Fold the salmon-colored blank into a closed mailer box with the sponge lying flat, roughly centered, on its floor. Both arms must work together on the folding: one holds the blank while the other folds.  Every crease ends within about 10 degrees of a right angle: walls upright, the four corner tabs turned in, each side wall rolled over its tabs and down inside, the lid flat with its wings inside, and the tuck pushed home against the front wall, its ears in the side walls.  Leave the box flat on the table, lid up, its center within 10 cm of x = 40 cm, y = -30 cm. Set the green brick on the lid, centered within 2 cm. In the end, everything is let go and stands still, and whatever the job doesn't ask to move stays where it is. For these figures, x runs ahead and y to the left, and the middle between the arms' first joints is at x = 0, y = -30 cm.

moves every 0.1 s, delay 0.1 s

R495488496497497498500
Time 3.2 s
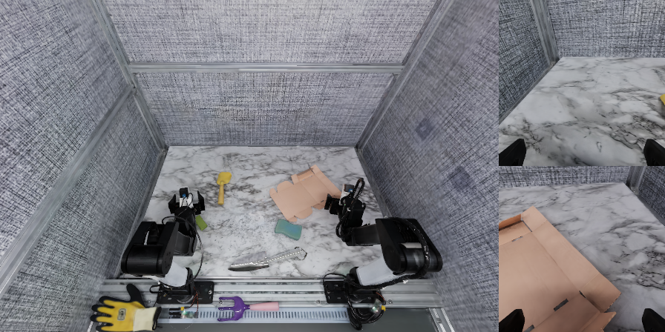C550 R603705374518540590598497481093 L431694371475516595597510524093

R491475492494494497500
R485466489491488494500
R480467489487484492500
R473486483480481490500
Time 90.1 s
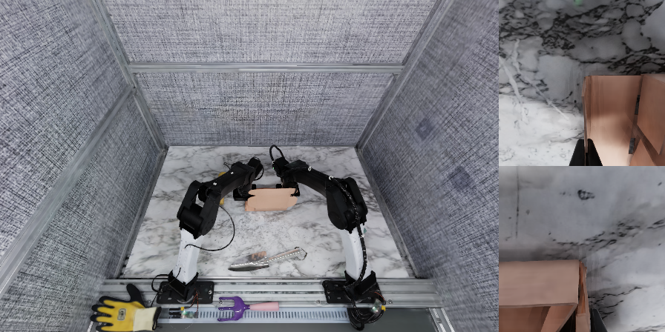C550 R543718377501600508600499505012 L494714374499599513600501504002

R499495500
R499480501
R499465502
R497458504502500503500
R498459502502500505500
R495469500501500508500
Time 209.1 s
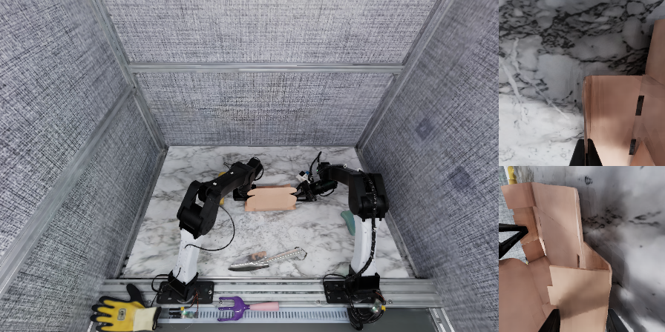C550 R551713376416553490553585501036 L494714373499599512600501504002

hold
hold
hold
R500499501501501500512
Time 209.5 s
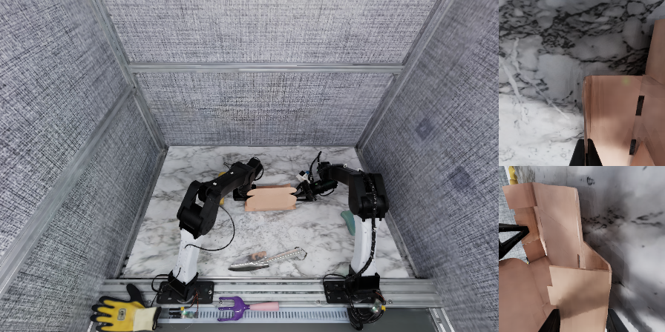C550 R550713376416553490553585501036 L494714374499599512600501504002

R500498501501501500512
R500499501501500500507
R501499500
R506495500501500494500
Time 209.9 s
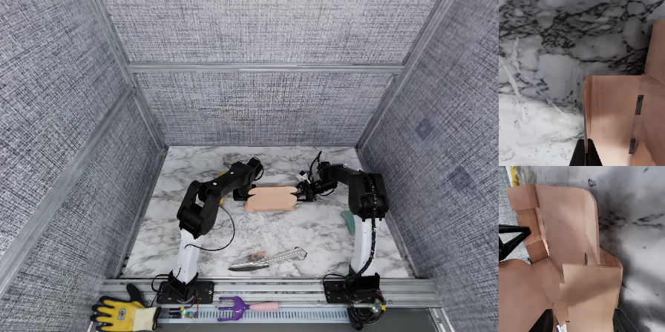C550 R550713376415552490552585500047 L494714373499599512600501504002

R511492501502500489500
R513490502503500482500
R515489501504500476500
R513488501505500472500
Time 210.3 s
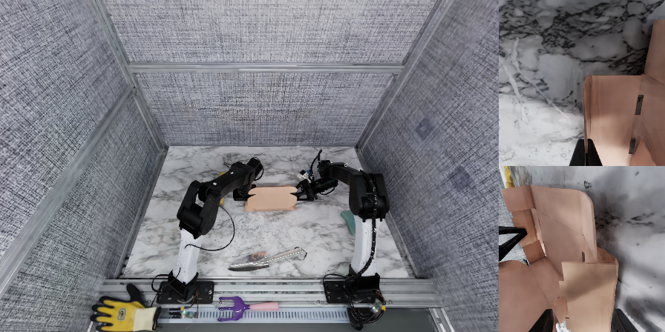C550 R552711377420559491560580501047 L494714373499599512600501504002

R511490501504500470500
R506493501503500468505
R506495501503501468505
R506496501503502467500
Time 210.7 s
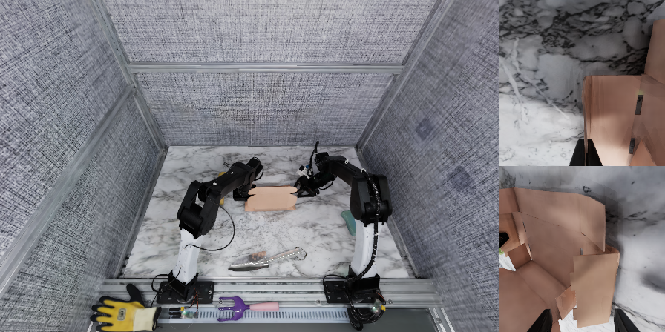C550 R552708378437577491577564504051 L494714373499599512600501504002

R506495501504503467500
R506495503505503467500
R506495503505503467500
R508495504505503468500
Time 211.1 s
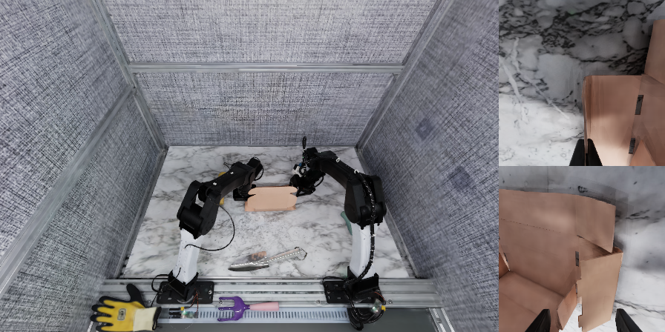C550 R549707378459591493591541506051 L494714373499599512600501504002

R509498504505503468500
R512503502503504474500
R512509501502504473500
R512512501501504472500
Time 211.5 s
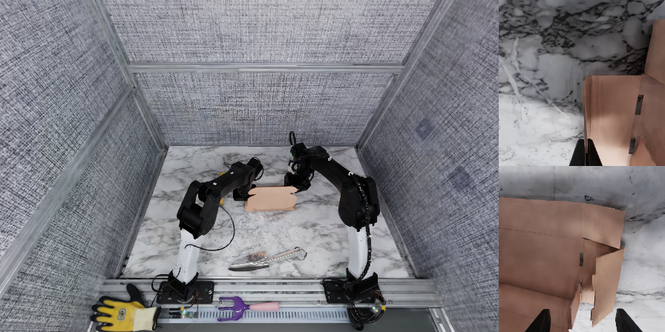C550 R547704378478598497597522507051 L494714373499599512600501504002

R511510503501503475500
R511508502501502481500
R515506501501502486500
R516505502501502489500
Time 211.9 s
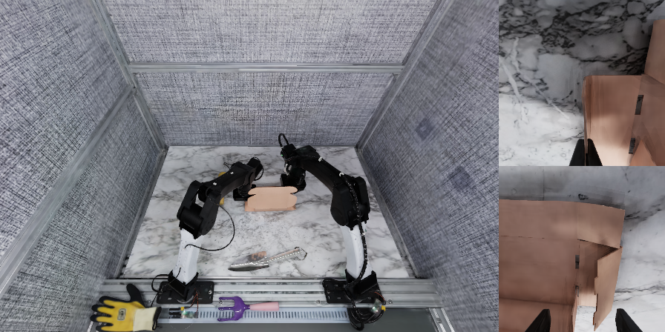C550 R545705378492600497599508506051 L494714373499599512600501504002

R514505503502502491500
R513505504502501492500
R510505503502501493500
R508505502501500495500
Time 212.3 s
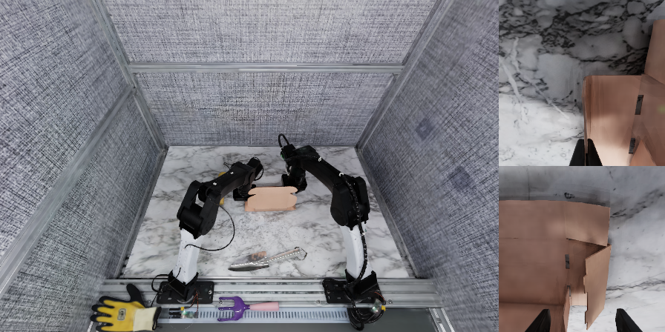C550 R548705378497600498600503505051 L494714373499599512600501504002

R505504501500500497500
R503503500
hold
hold
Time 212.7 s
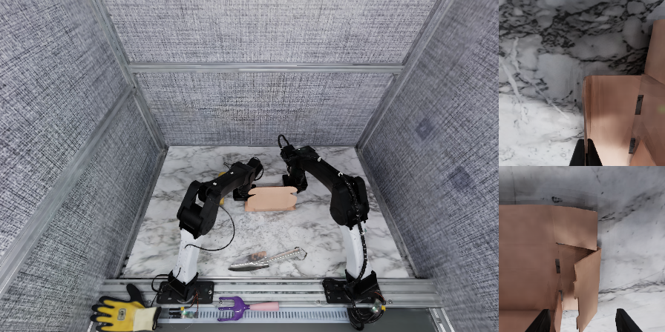C550 R549706379500600499600500505051 L494714373499599512600501504002

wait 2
R502509499
R503518498
R504525499
R502525502
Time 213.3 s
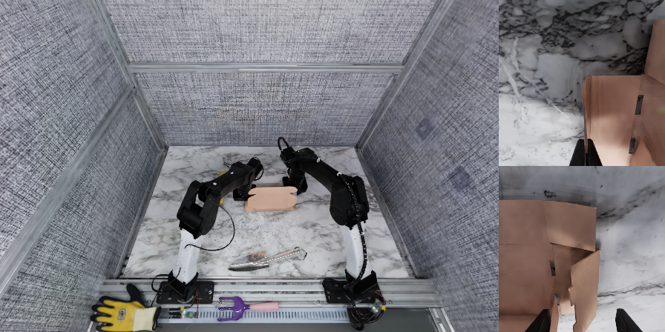C550 R550711377501600496600499505051 L494714373499599512600501504002

R500515506503499502500
R499508507503499502500
R501502507503499504472
R505500505502499506472
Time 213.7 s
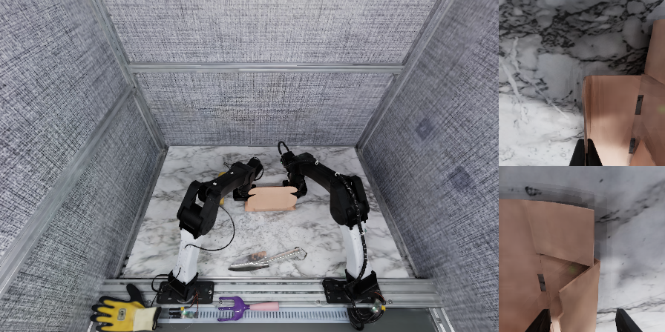C550 R550715378500600498600500505040 L494714373499599512600501504002

R507498503501499507460
R507492503501499509475
R501488504502499508491
R497488503503500507500
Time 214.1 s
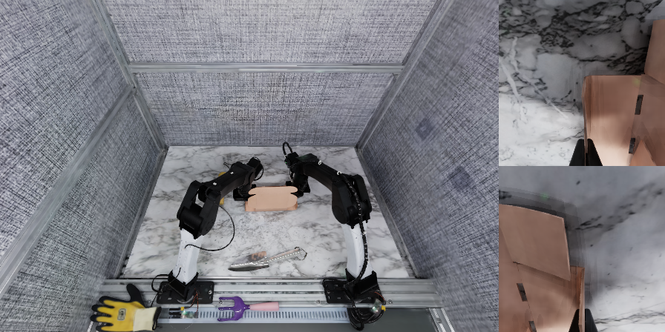C550 R554717378497600495600503506001 L494714373499599512600500504002

R497488503503501505500
R497488503504501504500
R497488499504501504499 L499500496
R498488494504501504499 L499500490
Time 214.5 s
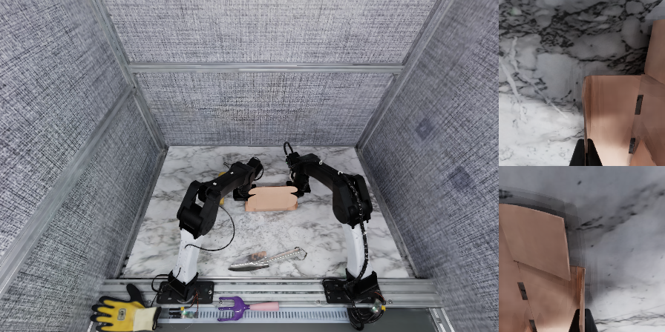C550 R554717377495600495600505505001 L494714373499599512600500503002

R497489490503500503499 L499500486
R497489487503500502499 L499500484
R497489492503500502499 L499500488
R498490497503500501499 L499500492
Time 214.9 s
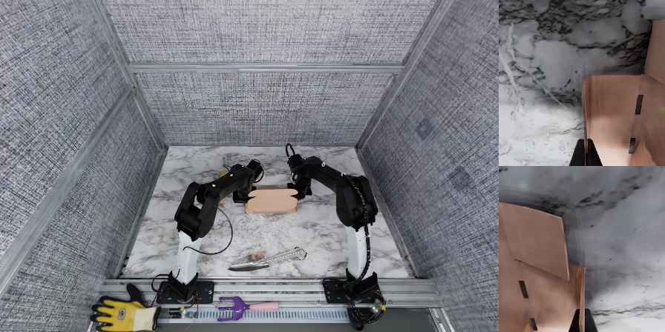C550 R554717373493600496600507505001 L495714370500599512600500503002

R498490501503500501499 L498499496
R498490502503500501499 L498499497
R498490502503500501523 L498499497
R498490502503500501523 L498499497
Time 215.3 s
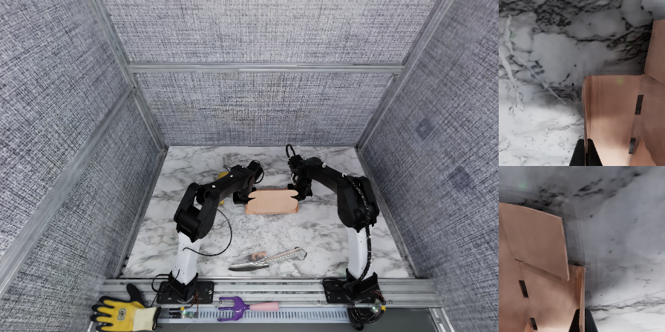C550 R554716373493600496600507505007 L494714370500599513600500503002

R498491502503500501517 L498500497
R498494501 L499500498
R499498500
hold
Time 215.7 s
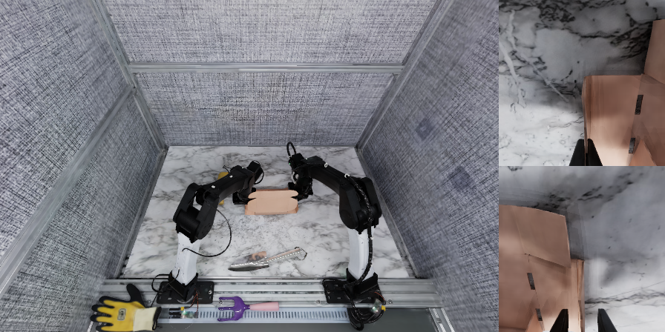C550 R554714374492600499600508505023 L494714369499599512600500504002

R499489502
R499476505500500501500
R499470510500500508507
R501469513501501515507
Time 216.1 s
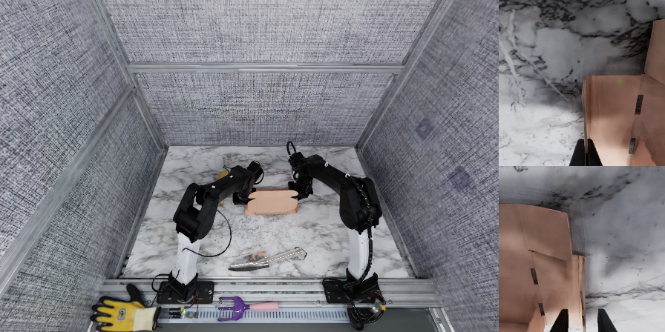C550 R553710375492600500600508505026 L494714369499599512600500504002

R504477514500500520509
R507482518500500523506
R502487522501499524508
R495490521502497523505
